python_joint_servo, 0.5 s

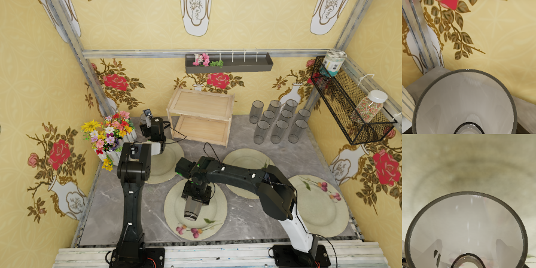R joints 60 125 102 -62 -11 74, 201 92 50, -12 18 -98, -26 -96 -14, 66. L joints -5 138 88 35 -34 -8, 631 348 90, 84 50 -21, 50 -86 -2, 66. Camera -125 61 887, 64 0 -77, -2 -100 -1
right.servo_j([1.044, 2.187, 1.786, -1.074, -0.192, 1.289])
right.gripper.move(0.066)
left.servo_j([-0.091, 2.409, 1.540, 0.604, -0.600, -0.138])
left.gripper.move(0.066)

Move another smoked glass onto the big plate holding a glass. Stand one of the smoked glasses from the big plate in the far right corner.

right.servo_j([1.034, 2.139, 1.817, -1.132, -0.185, 1.270])
right.gripper.move(0.025)
left.servo_j([-0.091, 2.348, 1.544, 0.553, -0.601, -0.134])
left.gripper.move(0.025)
